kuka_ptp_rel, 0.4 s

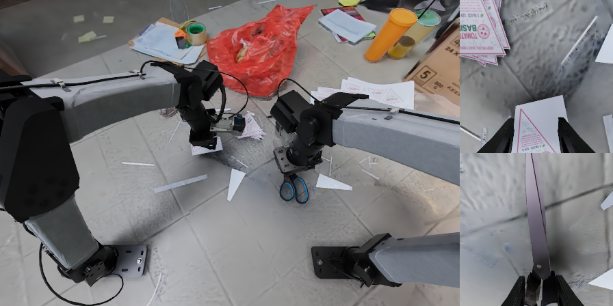R joints 31 95 60 -55 0 17, 234 -166 51, -1 0 -100, 25 -97 0, 32. L joints -33 118 88 -53 12 57, 325 53 45, -2 -23 -97, -100 3 2, 46. Camera 51 -6 552, 42 1 -91, 0 -100 -1

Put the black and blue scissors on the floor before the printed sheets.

R: PTP_REL {A1 0.00, A2 0.10, A3 0.02, A4 -0.03, A5 0.09, A6 0.00}
R: GRIP(29.0)
L: PTP_REL {A1 0.04, A2 0.74, A3 1.10, A4 -0.91, A5 0.05, A6 0.03}
L: GRIP(42.8)
